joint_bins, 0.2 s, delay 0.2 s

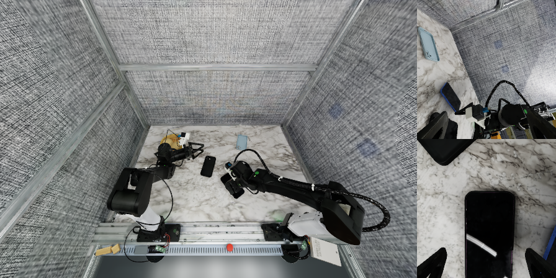R joints 46 85 47 -29 2 11, 229 -78 53, 30 24 -92, 57 -82 -3, 93. L joints -8 97 39 64 65 -76, 351 100 221, 29 -96 5, -33 -5 94, 93. Camera -60 64 795, 64 0 -77, -1 -100 0

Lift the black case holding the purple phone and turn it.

128 133 127 129 128 129 254 128 128 128 128 128 128 255
